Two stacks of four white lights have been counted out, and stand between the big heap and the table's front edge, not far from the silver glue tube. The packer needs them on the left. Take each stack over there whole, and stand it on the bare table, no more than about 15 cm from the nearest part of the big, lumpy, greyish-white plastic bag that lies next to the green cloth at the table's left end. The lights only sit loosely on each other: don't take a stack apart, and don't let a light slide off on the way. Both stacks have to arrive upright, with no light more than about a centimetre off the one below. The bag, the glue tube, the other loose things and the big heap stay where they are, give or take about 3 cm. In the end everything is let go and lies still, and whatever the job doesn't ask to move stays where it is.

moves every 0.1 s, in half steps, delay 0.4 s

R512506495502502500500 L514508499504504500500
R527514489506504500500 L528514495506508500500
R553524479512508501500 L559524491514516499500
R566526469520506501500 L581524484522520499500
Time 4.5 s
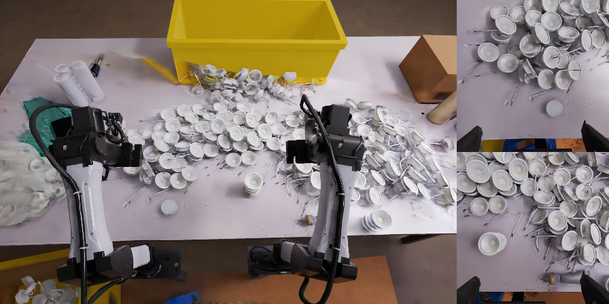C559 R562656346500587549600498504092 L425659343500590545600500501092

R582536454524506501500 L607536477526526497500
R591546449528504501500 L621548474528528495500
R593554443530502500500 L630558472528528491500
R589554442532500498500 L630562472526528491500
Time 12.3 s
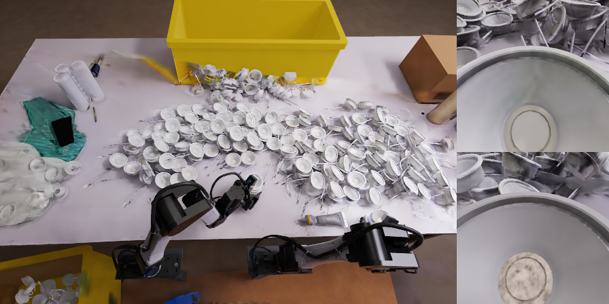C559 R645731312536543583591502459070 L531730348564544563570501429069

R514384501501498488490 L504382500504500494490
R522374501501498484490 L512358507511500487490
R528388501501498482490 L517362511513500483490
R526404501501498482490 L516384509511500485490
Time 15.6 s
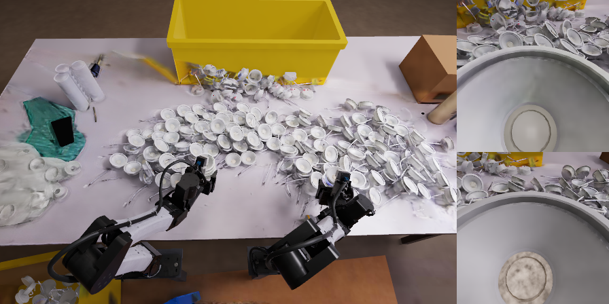C559 R598705345513540591599496487070 L481703357531541586594500466069

R391532509492516508490 L338542462488458503490
R396530503492518506490 L346542456488462501490
R398530499492518504490 L350544452488464501490
R398526493494520500490 L356546449486466499490
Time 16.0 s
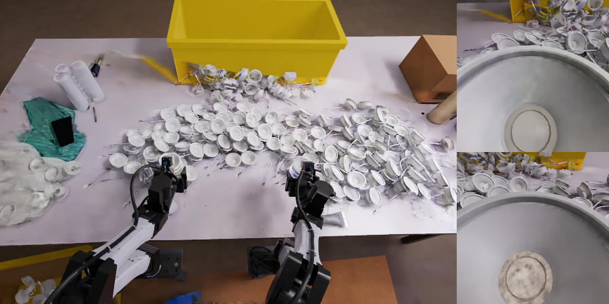C559 R572705353500540592600498501070 L454702357507539592600500493069

R398522491496520500490 L362546447486468499490
R399508487502522500490 L367548443486470497490
R399490487508522500490 L369546443486470495490
R405496483508522502490 L373542442488470493490
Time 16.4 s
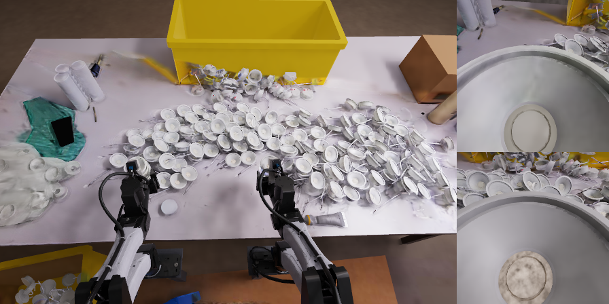C559 R543706355488542590599500514070 L423702352479539590597499523069

R413506484510522503490 L371530443490470496490
R446538493510524503490 L369514443496470498490
R472564501510524503490 L367510439496468498490
R508578506506524498490 L371514429496468496490
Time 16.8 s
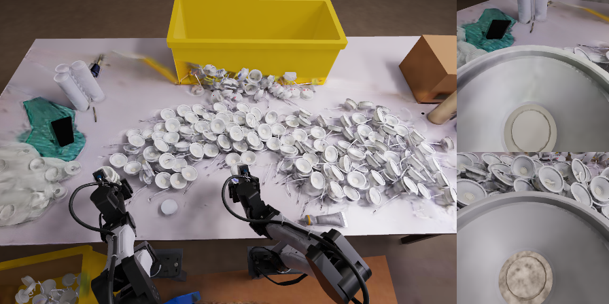C559 R513711349480547586597499523070 L393705341453541578586500551069

R526582503502522496490 L372516423496468496490
R538564500502520494490 L381526428498470496490
R544556494501518490490 L391538434498472496490
R542544494500516492490 L426572452496482492490
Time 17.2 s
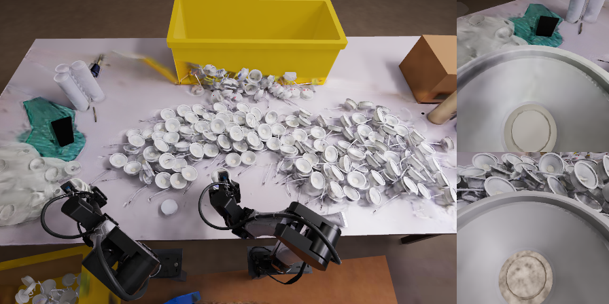C559 R498715347478544587597501524070 L371706331438542566573500568069

R540540496502514492490 L452598466496488492490
R540540496500514492490 L483608483497494490490
R542542494501514490490 L501610490497498488490
R540532494500514492490 L512592491495500486490
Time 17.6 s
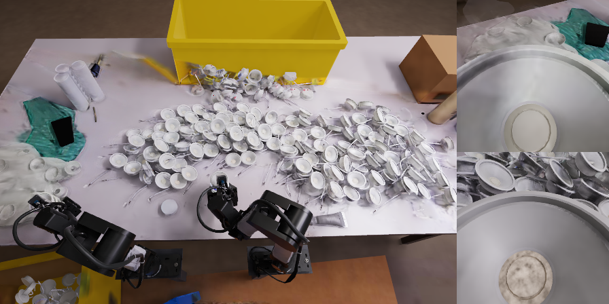C559 R496725348480543588598502521070 L347708318424541551556501583069

R542526494501514490490 L523582489495500484490
R540518496500514492490 L523568487495500486490
R540516496502514492490 L525566487497500486490
R540516496502514492490 L527572487495500484490
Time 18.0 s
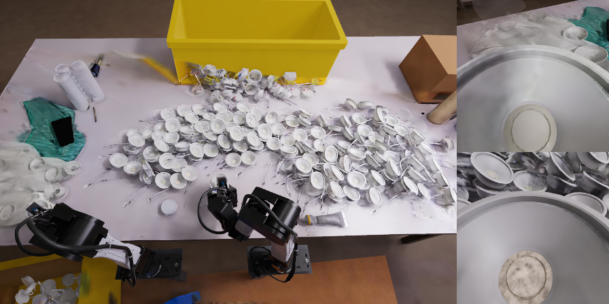C559 R496729348480543588598503521070 L340718316421538548553502585069

R540516496502514492490 L529572487495500484490
R534512498500512492490 L529564487495500484490
R522504501502508496490 L529554487495500484490
R514502501502506498490 L529548487495500486490
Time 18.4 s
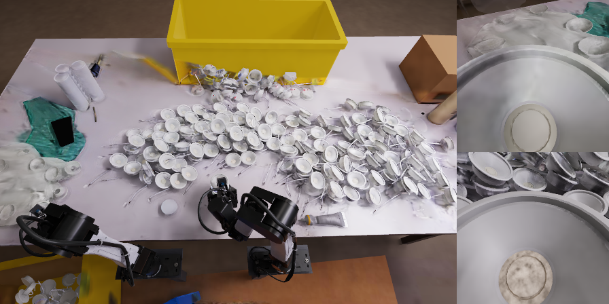C559 R496729348481543588598502520070 L340722316421538548552502585069

R508502500 L529546487497500486490
R504502500 L529546487497500486490
L529548487495500486490
L522538491497500488490
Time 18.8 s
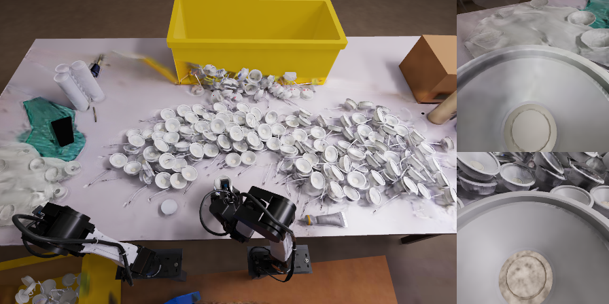C559 R501731347486543589599499516070 L340725316421539548552501585069

L512518495498500494490
L506508498
L504504500
L502504500
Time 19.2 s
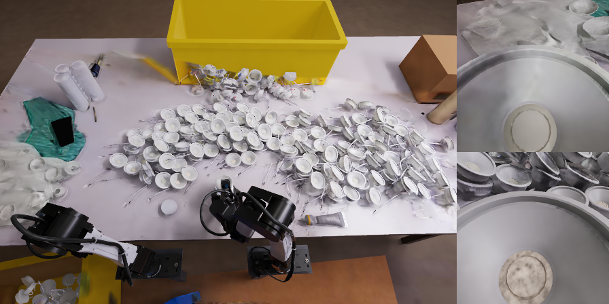C559 R501731347488542590599499514070 L342729315423543547552501585069

L502504500
L502504500
L502504500
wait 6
R500502498498498500523 L502502500500502498523
R500502498498498500523 L502502500500502498523
R498500498498498500514 L500500500500500500514
hold
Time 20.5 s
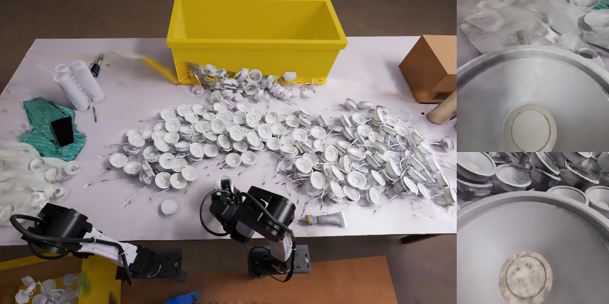C559 R501731347488542590599499514070 L343730314423544547552500585069

R498498502 L498496498
R496494502 L498496500
R499490486 L510490491498500500500
R501484472498500502500 L523484483498498498500
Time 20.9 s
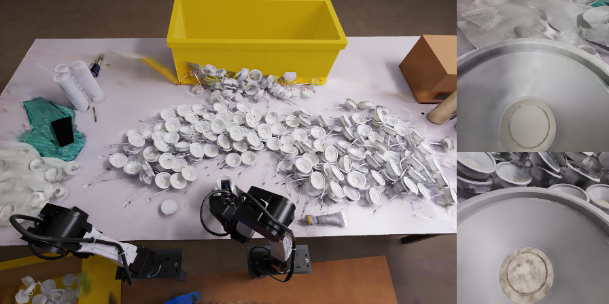C559 R502732347487543589599498515091 L343731314424545548553499585091

R505470450496502504500 L544468468496498496500
R507458438496506506500 L554448463496500500500
R507446442499508510500 L550428464496500502500
R506438452501512514500 L543418472496502502500
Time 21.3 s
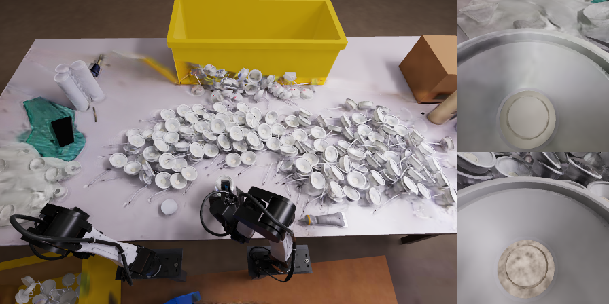C559 R502732346487545589599497515091 L344732314425546547553499585091

R506428464501512516500 L531404482498504504500
R495414476501512520500 L523398489498506508500
R495394490501512522500 L535400520499514510500
R504390494499510520500 L542394546501520514500
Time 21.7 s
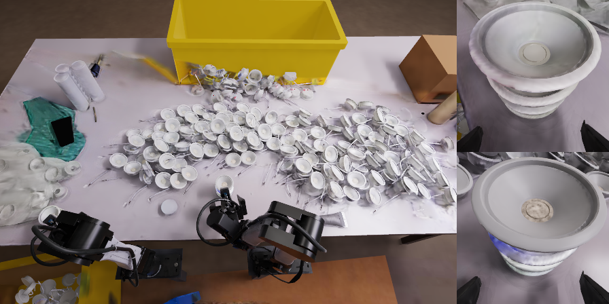C559 R504729334488553584598492519091 L356728307429555543551498586091

R541394512497512520500 L558408585505530518500
R571404528493512518500 L573426608505534518500
R592420539491510512500 L589450609505534514500
R592432539490502505500 L601464599506530508500
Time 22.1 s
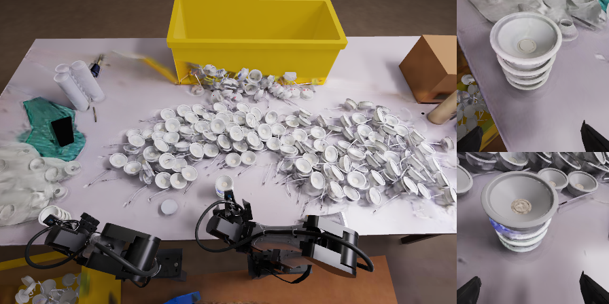C559 R508721328491557582598490517091 L364720304433561542552497586091

R584442534488494501500 L612474580508530506500
R576446532488488499500 L623486564506530502500
R568448531488482497500 L628488550506530502500
R567448531488480497500 L632486543508532502500
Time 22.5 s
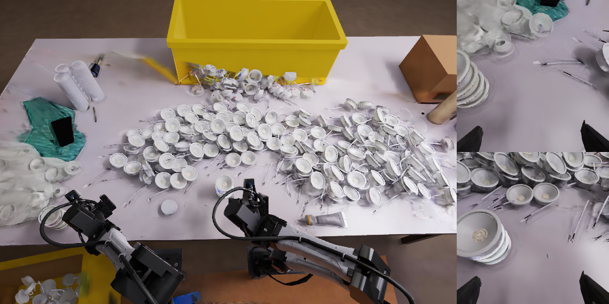C559 R524706332498561580600499504091 L381709324444556562574500567091

R561446531492478500500 L635486531508532502500
R556448535492478502500 L635486523508530502500
R539456530494476502500 L634486513508530500500
R525460527498476500500 L632486505508528500500
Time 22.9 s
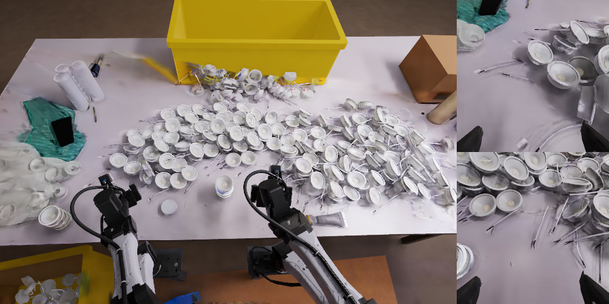C559 R544699337504567574600500494091 L406707337463553576590501544091

R503466518504480500500 L631486493508528500500
R493470514506484500500 L631482487508528498500
R492474510506488500500 L627480474510526499500
R496474508506492498500 L628474468510524497500
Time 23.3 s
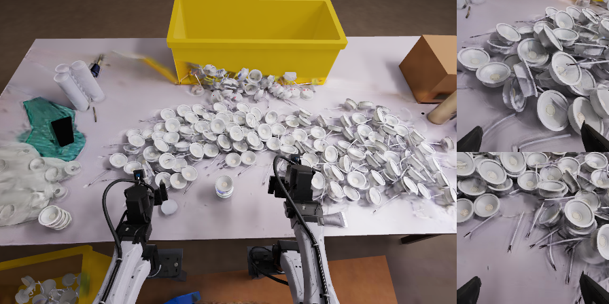C559 R556695341505572569600500493091 L430706342484551584598501518091

R498476508506496498500 L624462456514522493500
R500476508506496498500 L623456448514520491500
R500482508506498500500 L617464452517516485500
R500490504 L612482460517512483500
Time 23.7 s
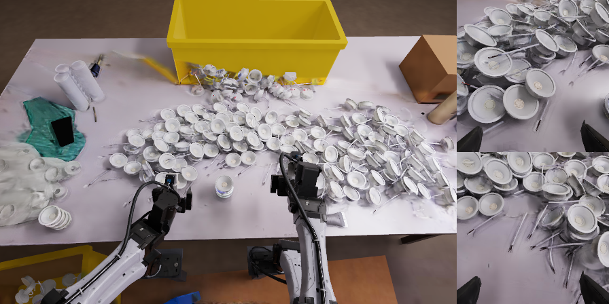C559 R557694342499573568600500500091 L460707337510551585599503486091

R500496502 L577516480513504487500
R500496502 L548544494508498490500
R502496502 L514554505504494496500
L494558504502494504500
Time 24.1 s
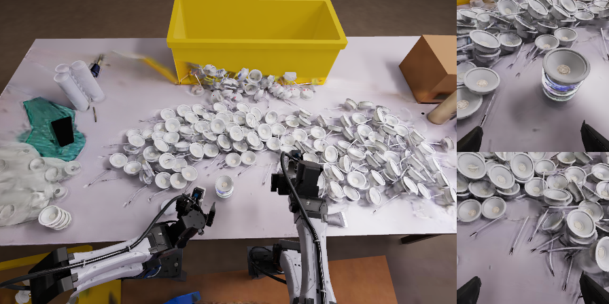C559 R557691343499571570600500502091 L481708327528550582594505465091

L492530504502494502500
L492510504502494500500
L494496504502494498500
L496492504504494496500
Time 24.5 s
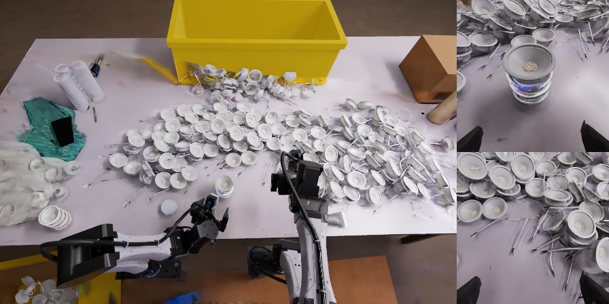C559 R557691343498571570600500502091 L493716325535544582592501460091

L496492504504494498500
L494494504502494498500
L494494504502494498500
L496496502
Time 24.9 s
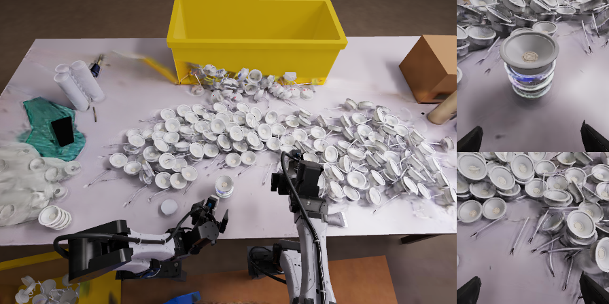C559 R557691343498571570600500502091 L493719325534545582592502460091

L498496502
hold
hold
hold
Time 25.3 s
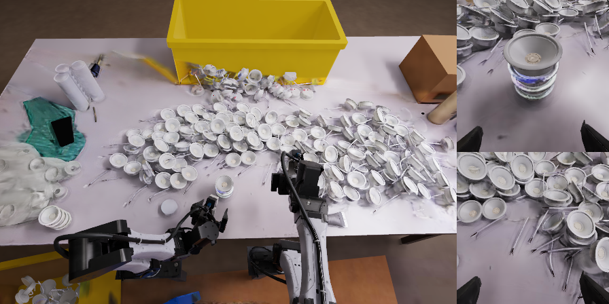C559 R557691343498571570600500502091 L492719325533544583593502462091

hold
hold
hold
hold
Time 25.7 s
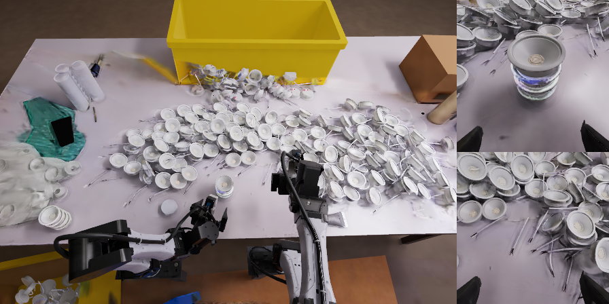C559 R557691343498571570600500502091 L492718326532544584593502463091

hold
L508510508
L511522519
L514546533
L516562543498504508500
L520562549495506512500
L524554549495508512500
L537530556498510506500
L543520558498510504500
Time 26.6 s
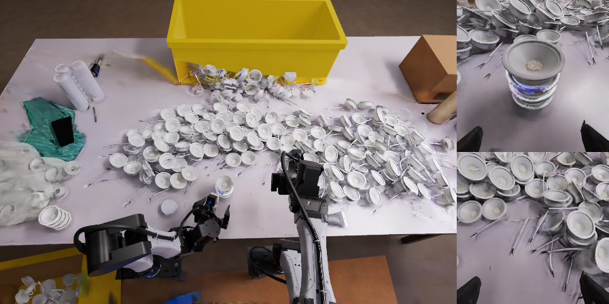C559 R557691343498571570600500502091 L494721329533540585594498465091

L539514552500510504500
L536510546500510502500
L530508542500508502500
L528504539500508502500
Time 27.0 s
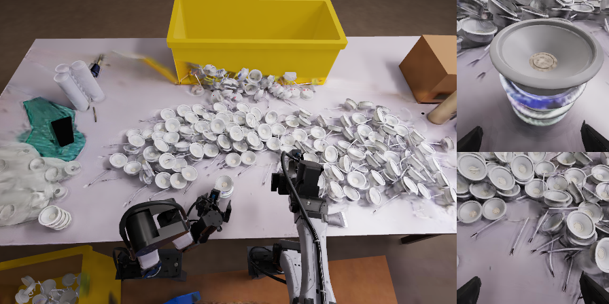C559 R557691343498571570600500502091 L495728336530543585594500466091

L523502529500508500500
L517504517500506502500
L513506511500506502500
L513504511
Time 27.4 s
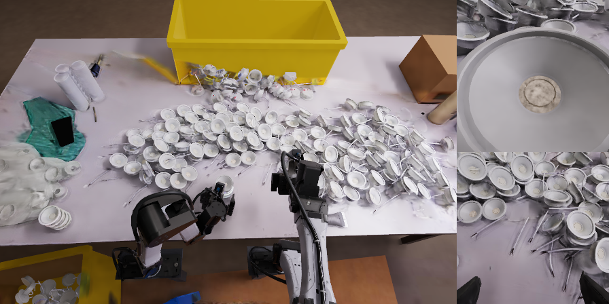C559 R557691343498571570600500502091 L499730343531544584594501465091

L514504509
L513502511
L510500508
L506500504
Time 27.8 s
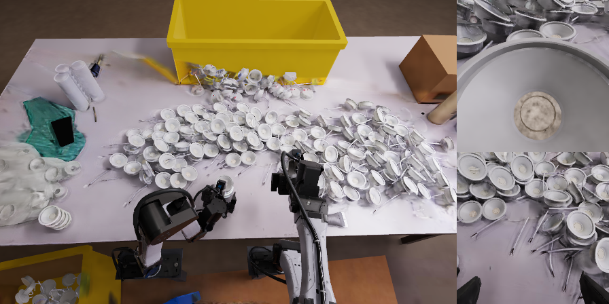C559 R557691343498571570600500502091 L500730346531544584594501465091

hold
hold
hold
hold
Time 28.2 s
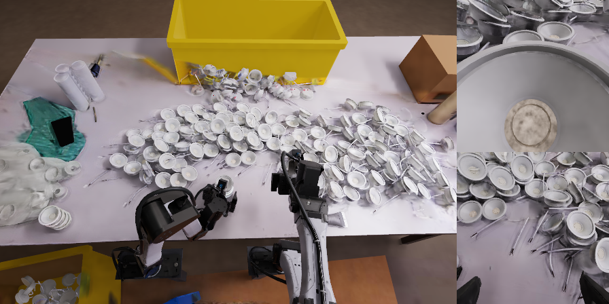C559 R557691343498571570600500502091 L501731347532544584593501463091

hold
L498500502500500500492
L498500502500500500492
L500500500500500500484
L500500498498500500484
L500500498498500500484
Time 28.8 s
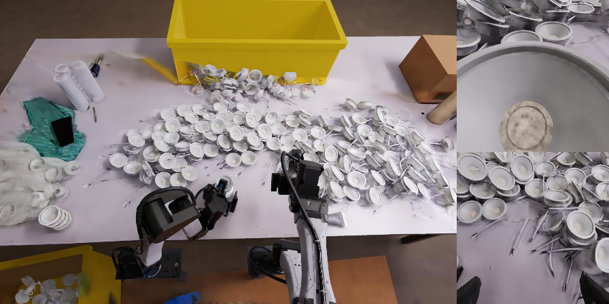C559 R557691343498571570600500502091 L502731347533544584593502463089

L500500498500500500485
L500500498500500500485
L500500498500500500492
L500500498500500500492
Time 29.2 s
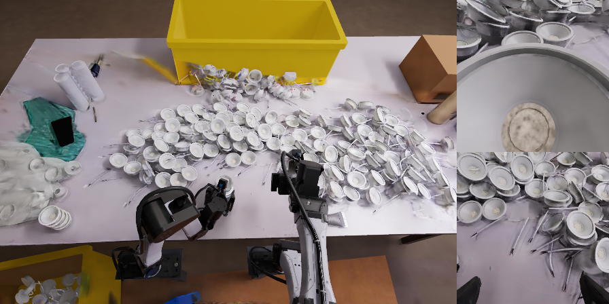C559 R557691343498571570600500502091 L502731347533544584593501463070

L500486498500500500492
L500472498
L500442498
L504414500
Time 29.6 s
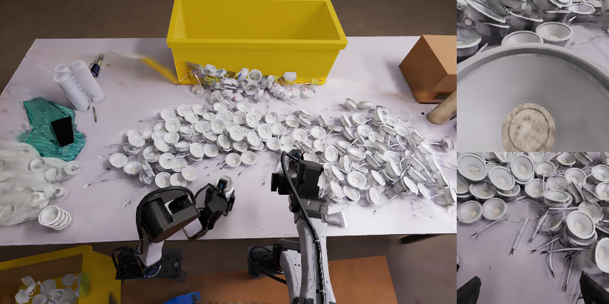C559 R557691343498571570600500502091 L502731347533544584593501463069

L510386506506500490490
L515372511509500486490
L515388511509500486490
L516408509509500486490
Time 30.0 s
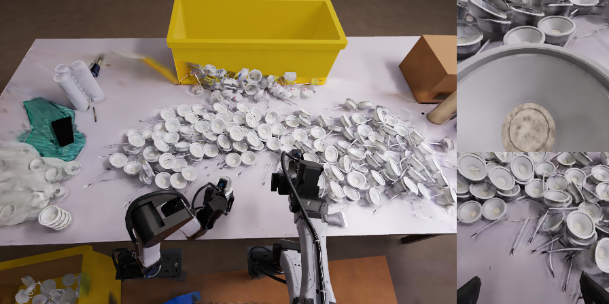C559 R557691343498571570600500502091 L500730346531548582593504463069

L512442507508500490490
L510462506506500490490
L508470506506498492490
L508472506506498492490
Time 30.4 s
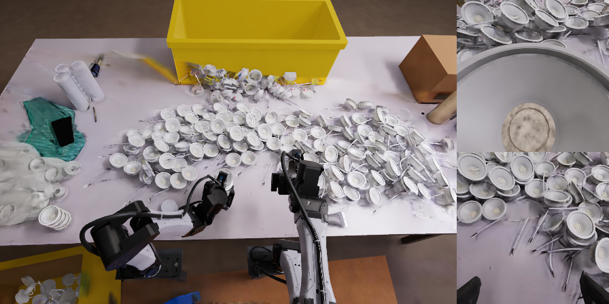C559 R557691343498571570600500502091 L501715346531548582593504462069

L508470506506498492490
L508472508506498492490
L506472506506498492490
L504480504504498494490
L502486504
L500494502
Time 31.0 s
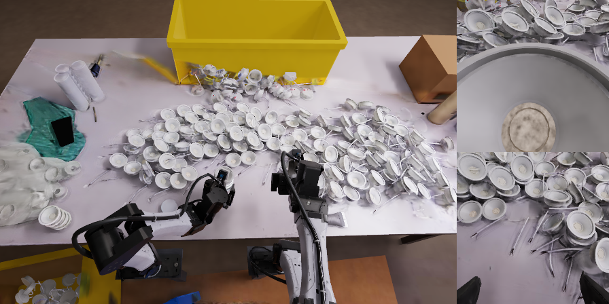C559 R557691343498571570600500502091 L501712346532547582593503462069

hold
hold
hold
hold
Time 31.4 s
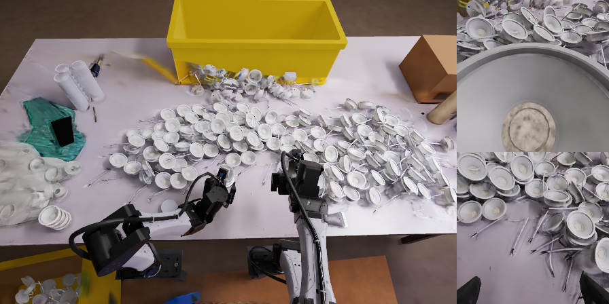C559 R557691343498571570600500502091 L502709347533545583593502462069

hold
L482502501500496500490
L466502504500492500490
L427504508498482502490
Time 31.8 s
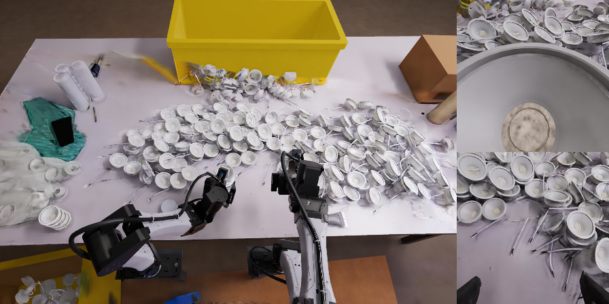C559 R557691343498571570600500502091 L502709347533544584593502463069

L391516511496474504490
L351528511494464506490
L331534510494460508490
L322534505492456508490
L324532499492456508490
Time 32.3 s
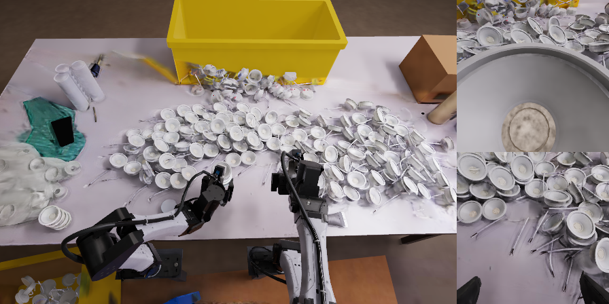C559 R557691343498571570600500502091 L497705349530541586594499467069

L328532493492458506490
L330534489492462506490
L337540484488466505490
L345542480486470507490
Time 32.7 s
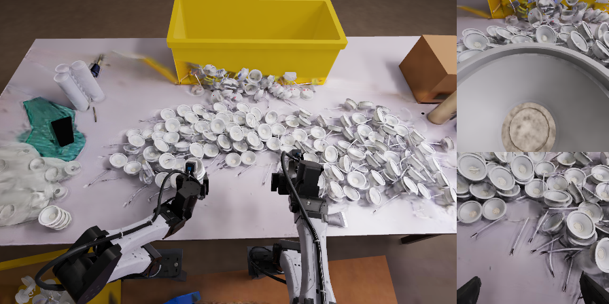C559 R557691343498571570600500502091 L470704353508541591600499492069

L351544478484472505490
L355544477484474503490
L359544475484474501490
L363546475484476499490
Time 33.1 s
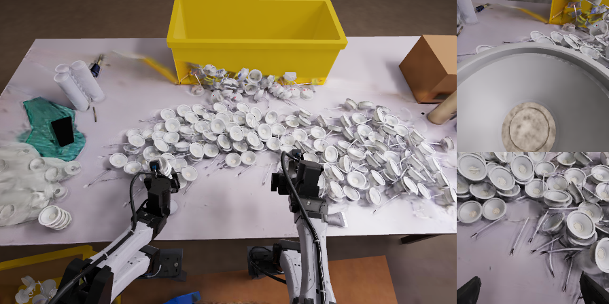C559 R557691343498571570600500502091 L439703353479538590597497523069

L365546473484476499490
L363532477488476497490
L361518479492476498490
L359510481494476498490
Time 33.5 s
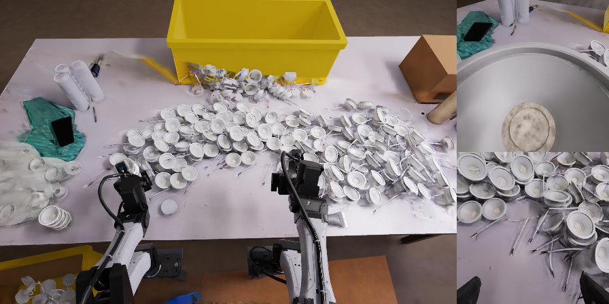C559 R557691343498571570600500502091 L409704350456539581587498549069

L367522477494476498490
L375534476494478498490
L411566483494486496490
L440594489494492496490
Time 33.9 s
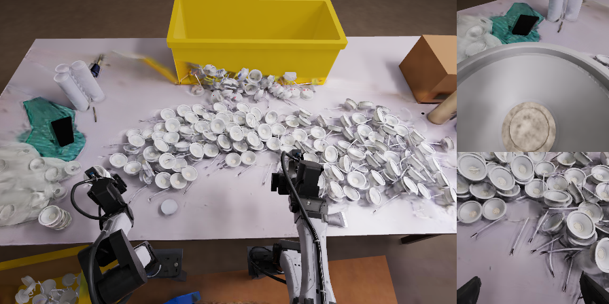C559 R557691343498571570600500502091 L386707345440542568575500566069

L478608495490502494490
L498610494489506489490
L510588495490508492490
L516576491491508490490
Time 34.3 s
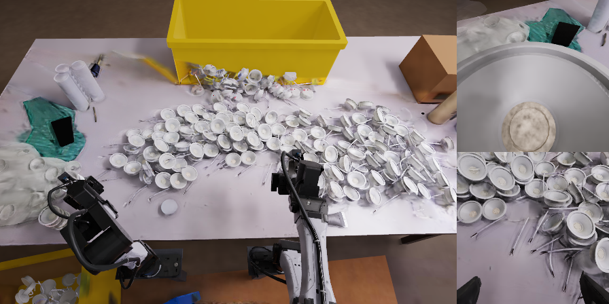C559 R557691343498571570600500502091 L361710340427540555560500580069

L519568489489506489490
L521566487489506489490
L521566487489506489490
L521566485489506489490
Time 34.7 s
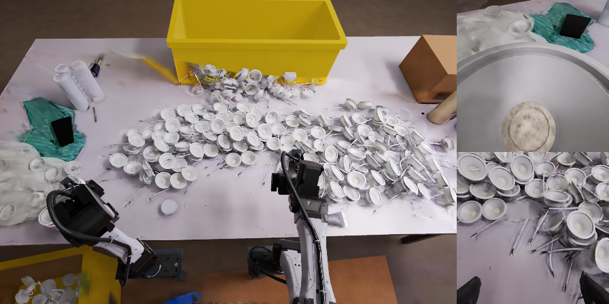C559 R557691343498571570600500502091 L358720341426539554559500581069

L521558485489506489490
L521550485490506492490
L521542485490506492490
L523544485489506489490
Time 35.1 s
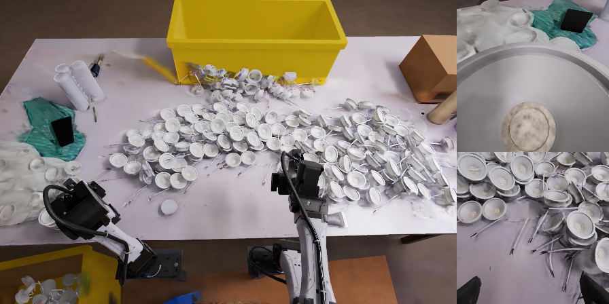C559 R557691343498571570600500502091 L357724341426539554559500581069

L523544483489506489490
L523544483489506489490
L519538487490506492490
L512524493494504494490
